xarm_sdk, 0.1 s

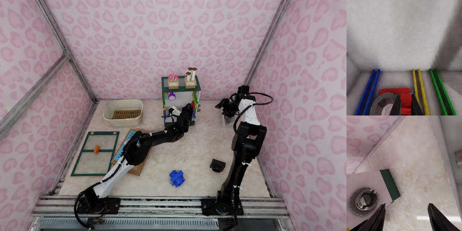R 518 -360 151, 50 38 -78, -35 -73 -58, 60. L 540 -161 162, 97 -22 -1, 1 -1 100, 14. Camera -145 -62 880, 64 0 -77, 1 -100 0
right.set_servo_cartesian([517.9, -359.9, 151.3, -143.5, -13.4, -35.4])
right.set_gripper_position(555)
left.set_servo_cartesian([540.5, -161.1, 161.6, 90.6, -0.6, 77.0])
left.set_gripper_position(128)

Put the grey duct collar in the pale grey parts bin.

right.set_servo_cartesian([517.5, -328.4, 158.3, -132.7, -0.9, -38.3])
right.set_gripper_position(616)
left.set_servo_cartesian([540.5, -161.1, 161.5, 90.6, -0.6, 77.0])
left.set_gripper_position(124)
